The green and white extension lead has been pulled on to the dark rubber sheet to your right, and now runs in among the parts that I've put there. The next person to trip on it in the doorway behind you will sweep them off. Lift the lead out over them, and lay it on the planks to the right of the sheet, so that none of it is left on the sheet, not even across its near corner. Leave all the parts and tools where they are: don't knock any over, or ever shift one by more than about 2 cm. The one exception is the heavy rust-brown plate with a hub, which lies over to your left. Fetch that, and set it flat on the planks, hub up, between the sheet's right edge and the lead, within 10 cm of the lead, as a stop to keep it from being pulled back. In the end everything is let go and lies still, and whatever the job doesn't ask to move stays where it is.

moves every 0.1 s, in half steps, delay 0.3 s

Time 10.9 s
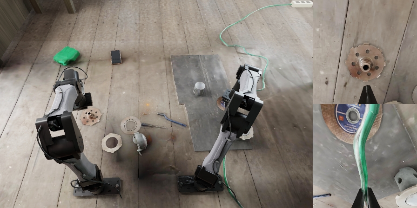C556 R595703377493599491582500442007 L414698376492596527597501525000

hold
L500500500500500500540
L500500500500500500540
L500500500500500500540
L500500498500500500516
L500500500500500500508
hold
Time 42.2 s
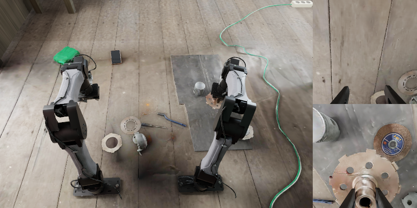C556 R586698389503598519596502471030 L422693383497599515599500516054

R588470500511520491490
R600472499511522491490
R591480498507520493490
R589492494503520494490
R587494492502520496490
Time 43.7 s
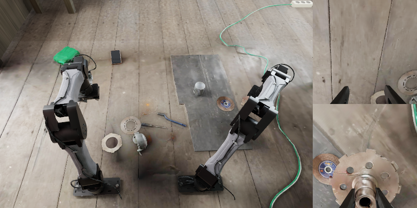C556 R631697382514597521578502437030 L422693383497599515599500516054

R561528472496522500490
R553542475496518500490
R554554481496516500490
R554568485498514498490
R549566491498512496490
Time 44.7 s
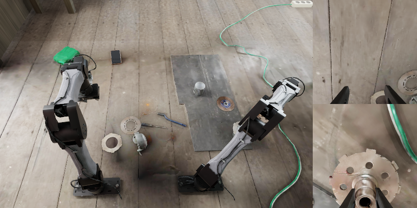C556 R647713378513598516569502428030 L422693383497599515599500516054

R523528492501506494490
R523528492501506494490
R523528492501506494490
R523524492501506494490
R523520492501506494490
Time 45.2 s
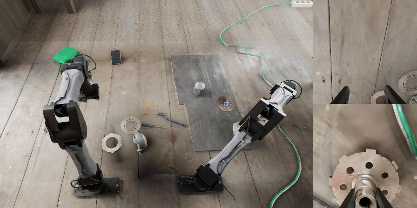C556 R647718379514598516569502427030 L422693383497599515599500516054

R523516492501506494490
R523512492500506496490
R521508490500506496490
R521508490498506496490
R521508492498506496490
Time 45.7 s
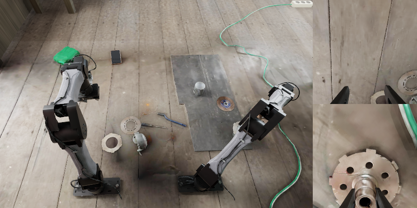C556 R648721379514598517569502427030 L422693383497599515599500516054

R519508492498506496490
R519506492500506496490
R515502493
R509502495
R502502498
hold
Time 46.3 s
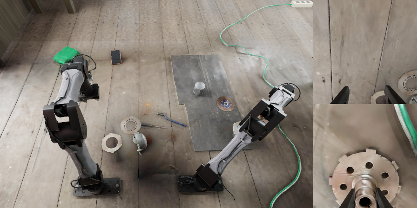C556 R650721378516597518568502426030 L422693383497599515599500516054

R496502500
R496502500
R496502500
R496502500
R496502500
R496502498
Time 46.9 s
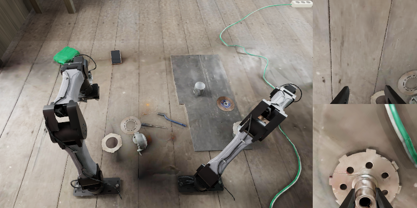C556 R651722378517597517567502426030 L422693383497599515599500516054

R496502498
R496502498
R498502498498500502525
R498502498498500502525
R498502498498500502523
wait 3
R496476498
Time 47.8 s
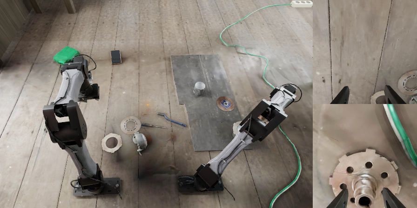C556 R651721378517597517567501425054 L422693383497599515599500516054

R496450498
R485412489
R472388475
R457390464
R457378464
R472392475505500494500
R481420484505500494500
R487450489
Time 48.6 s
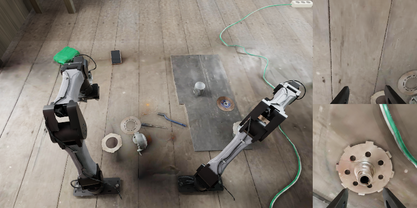C556 R648711375515598515567501425054 L422693383497599515599500516054

R487468491
R489470491
R489468491
R491470493
R494472495
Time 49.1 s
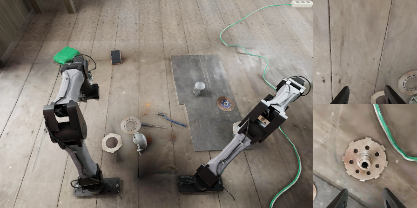C556 R647704374516597516566501425054 L422693383497599515599500516054

R496484498
hold
R498508500
R500508500
R500508502
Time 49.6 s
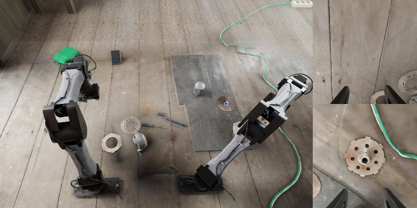C556 R646699373518597517566501425054 L422693383497599515599500516054

R502506502
R500506502
R502506502
R502506502
R500506502
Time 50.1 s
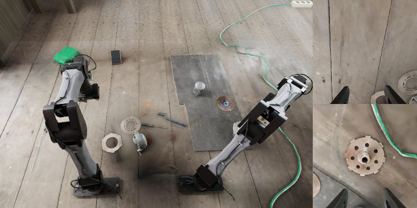C556 R645700373517597517566501425054 L422693383497599515599500516054

R500506502
R500506500
R500506500
R500506500
R498506500
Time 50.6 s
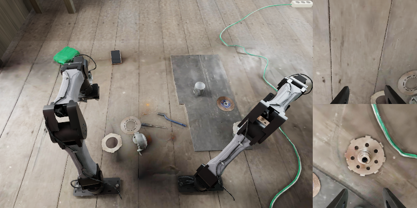C556 R645700373517597517566501425054 L422693383497599515599500516054

R500504500
R500504500
R500504500
hold
hold
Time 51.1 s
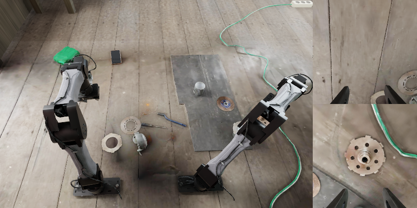C556 R645700373517597517566501425054 L422693383497599515599500516054

done
